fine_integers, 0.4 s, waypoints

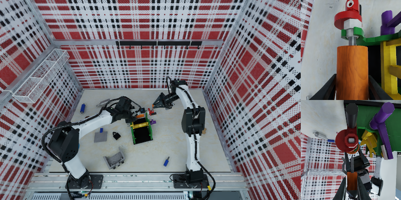R 407 -102 189, -16 85 -50, -96 -24 -11, 16. L 380 28 121, 47 -42 -77, -88 -22 -42, 48. Camera -124 -71 879, 65 0 -76, 0 -100 0
40674,-10203,18919,-18177,13333,9425,1620,38001,2839,12132,22097,-19596,10620,4794

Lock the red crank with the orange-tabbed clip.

40995,-9817,18150,-17959,13497,9932,0,38003,2839,12135,22096,-19588,10619,257
